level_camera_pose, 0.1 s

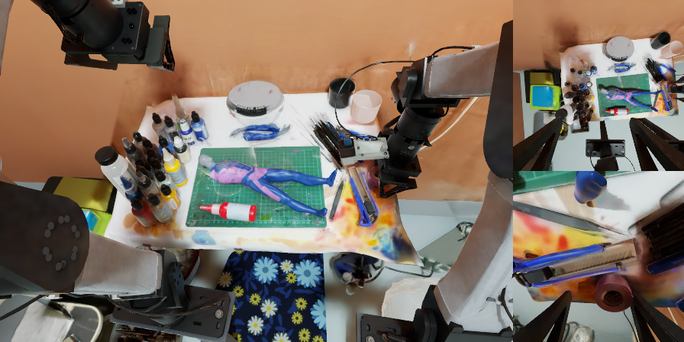R 223 547 360, -14 99 -7, 13 8 99, 77. L -195 250 392, 8 89 45, 99 -1 -16, 92. Camera 569, -7 81 59, 100 9 0
R556637340486599493513508599077 L451562348508589545599499484092

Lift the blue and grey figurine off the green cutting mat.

R552622344487599502515500599078
